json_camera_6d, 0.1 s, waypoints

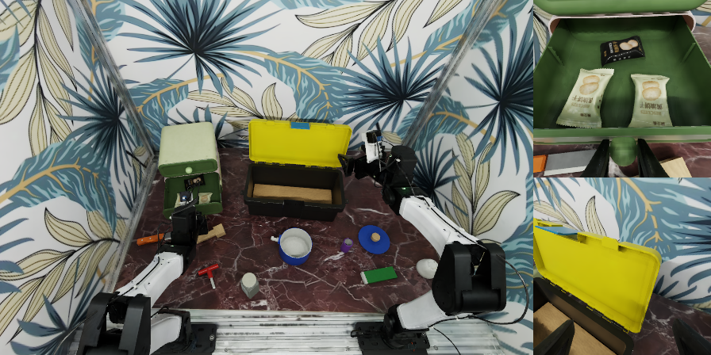R 284 -81 861, -43 -53 73, 90 -34 28, 89. L -250 129 896, -15 -29 94, 99 -12 12, 23. Camera 904, 1 -61 -79
{"right": {"position": [0.284, -0.081, 0.861], "rotation": [-0.101, -0.774, -0.626, 0.899, -0.340, 0.275], "gripper": 0.089}, "left": {"position": [-0.250, 0.129, 0.896], "rotation": [-0.074, -0.949, -0.308, 0.986, -0.116, 0.119], "gripper": 0.023}}

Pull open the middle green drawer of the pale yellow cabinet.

{"right": {"position": [0.283, -0.081, 0.861], "rotation": [-0.100, -0.774, -0.625, 0.902, -0.335, 0.271], "gripper": 0.089}, "left": {"position": [-0.248, 0.147, 0.886], "rotation": [-0.097, -0.969, -0.226, 0.983, -0.129, 0.129], "gripper": 0.020}}
